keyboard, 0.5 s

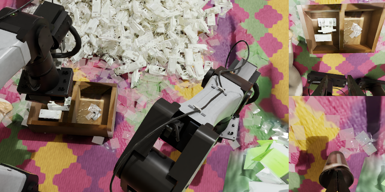R 156 813 324, 1 100 1, 97 -1 -25, 3. L -199 707 366, 0 100 -2, 100 0 -9, 34. Camera 870, 0 88 47, 100 0 0

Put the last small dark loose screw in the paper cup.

R> s1 z15
